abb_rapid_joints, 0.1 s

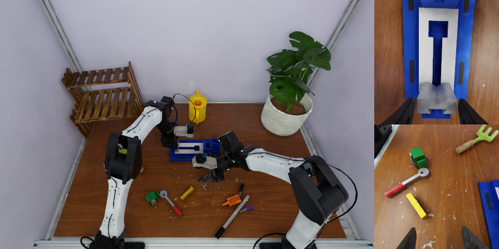R joints 31 101 59 -17 -46 -51, 266 3 95, -8 79 -61, 99 10 0, 56. L joints -18 133 118 -69 18 71, 435 109 68, -2 -31 -95, -100 0 2, 56. Camera -108 43 882, 63 1 -78, 0 -100 -1
T_ROB_R: MoveAbsJ [31.1,100.7,58.7,-17.1,-45.6,-50.9], vmax, fine, tool0;
T_ROB_R: g_MoveTo 56.0;
T_ROB_L: MoveAbsJ [-17.8,132.9,117.7,-68.9,17.8,70.8], vmax, fine, tool0;
T_ROB_L: g_MoveTo 56.4;

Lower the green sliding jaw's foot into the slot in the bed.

T_ROB_R: MoveAbsJ [37.2,106.2,64.9,-18.5,-44.5,-51.6], vmax, fine, tool0;
T_ROB_L: MoveAbsJ [-16.7,130.4,117.9,-71.3,18.6,71.5], vmax, fine, tool0;
T_ROB_L: g_MoveTo 56.2;
